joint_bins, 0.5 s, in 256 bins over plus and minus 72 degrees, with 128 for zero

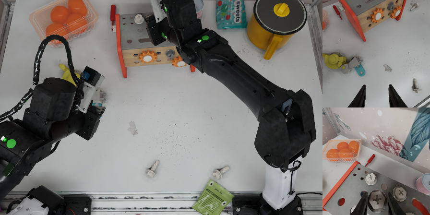R joints 34 118 101 -12 0 1, 510 28 215, 71 48 -51, 54 -84 -2, 28. L joints -29 57 58 -51 1 0, 238 165 228, 54 -33 -78, -51 -86 1, 33. Camera 12 10 876, 33 -1 -94, 0 -100 1

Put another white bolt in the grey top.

128 130 128 128 128 126 0 128 128 128 128 128 128 88
